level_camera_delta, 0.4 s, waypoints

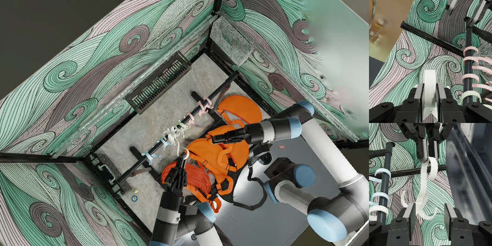R 118 863 87, -98 -7 -16, 5 -99 14, 30. L -13 849 4, 23 7 97, 41 90 -17, 12. Camera 1645, 0 99 17, 100 0 0

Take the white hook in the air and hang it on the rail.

R488545510438533519499 L452500444464450446488
